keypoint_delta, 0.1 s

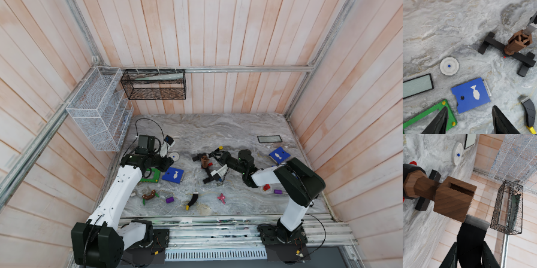R 63 760 475, -80 19 57, -33 -93 -14, 27. L -164 702 412, 34 80 50, 83 0 -56, 52. Camera 880, 0 78 63, 100 0 0

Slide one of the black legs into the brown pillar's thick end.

R501494500493484496503513500 L500500500496500502504500497
